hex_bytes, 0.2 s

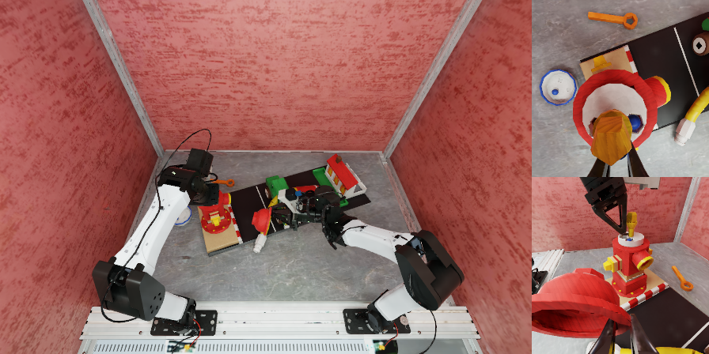R 27 686 409, -97 18 17, 17 0 98, 13. L -186 669 446, 0 91 41, 100 -1 1, 15. Camera 886, 1 78 63, 100 -1 0

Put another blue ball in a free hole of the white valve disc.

800800800800800800FFF7FE802805800800800E60
